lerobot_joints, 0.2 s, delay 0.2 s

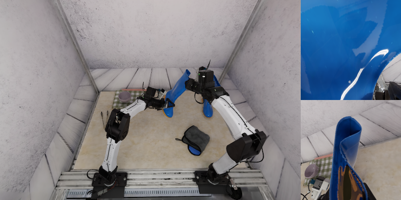R joints 16 92 98 -35 2 29, 465 -189 351, 86 19 -48, -4 -91 -41, 38. L joints -29 125 100 -16 48 -29, 425 -78 171, 8 -90 -44, -44 -42 79, 95. Camera -149 63 886, 67 0 -75, -1 -100 0
{"right_j1.pos": 16.0, "right_j2.pos": 92.5, "right_j3.pos": 98.0, "right_j4.pos": -35.1, "right_j5.pos": 2.3, "right_j6.pos": 29.4, "right_grip.pos": 40, "left_j1.pos": -28.9, "left_j2.pos": 124.5, "left_j3.pos": 100.1, "left_j4.pos": -16.5, "left_j5.pos": 48.2, "left_j6.pos": -29.1, "left_grip.pos": 100}

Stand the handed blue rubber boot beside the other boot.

{"right_j1.pos": 10.8, "right_j2.pos": 93.1, "right_j3.pos": 99.7, "right_j4.pos": -36.3, "right_j5.pos": -1.4, "right_j6.pos": 24.4, "right_grip.pos": 15, "left_j1.pos": -24.9, "left_j2.pos": 118.8, "left_j3.pos": 98.9, "left_j4.pos": -25.9, "left_j5.pos": 42.2, "left_j6.pos": -23.7, "left_grip.pos": 100}
